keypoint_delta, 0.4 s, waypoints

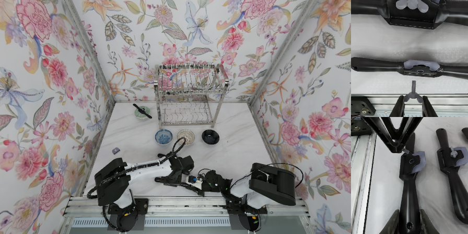R 77 874 213, -84 53 15, 17 -2 99, 26. L -19 834 211, -6 100 -7, 99 5 -13, 24. Camera 887, 1 78 63, 100 -1 0

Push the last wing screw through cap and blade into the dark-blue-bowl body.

R500500500504500525495500475 L505504506492499496517502493
